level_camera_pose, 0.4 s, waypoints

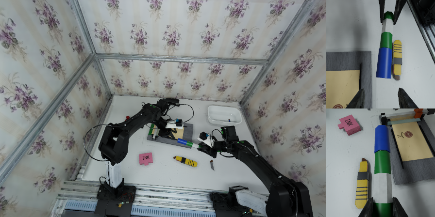R 223 754 354, -70 66 28, 37 0 93, 24. L 74 724 413, 67 70 -24, -26 -9 -96, 46. Camera 889, 1 76 65, 100 -1 0
R556689338430566528537500593024 L518681353567570476474491404046

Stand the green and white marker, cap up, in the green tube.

R556688339430566528537500593013 L517677357584553485499475403046
